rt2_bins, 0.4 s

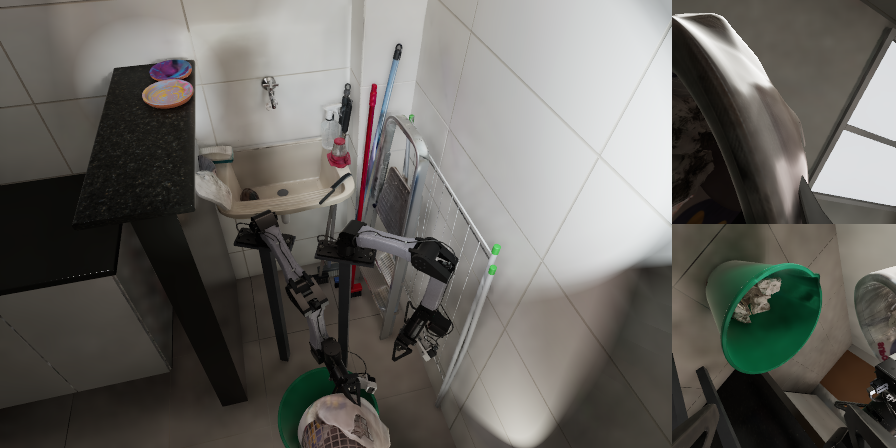R -193 -380 -279, -54 38 -75, -77 13 62, 92. L -446 -269 -202, -81 -58 10, 32 -27 91, 19. Camera -987 -316 1199, 68 14 -72, 20 -98 0

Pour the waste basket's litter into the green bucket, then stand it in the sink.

0 128 128 128 128 128 128 0 126 123 128 148 108 131 255
